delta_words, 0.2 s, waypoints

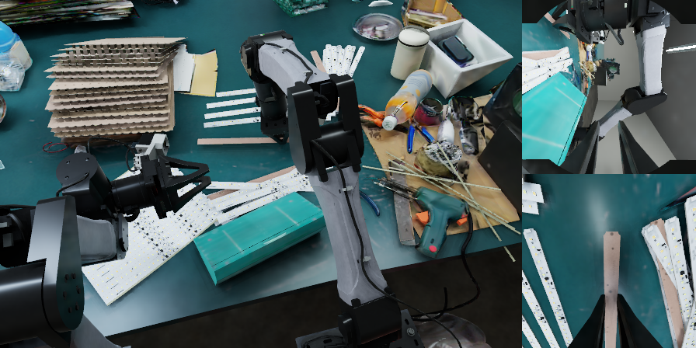R 44 685 604, 20 98 1, 0 1 -100, 17. L -104 533 385, 95 1 32, 0 -100 2, 28. Camera 717, -1 81 59, 100 1 0

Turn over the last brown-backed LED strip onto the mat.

R left 11 up 75 away 8 tipaway 17 ccw 10 tipleft 2 close 5 L open 1
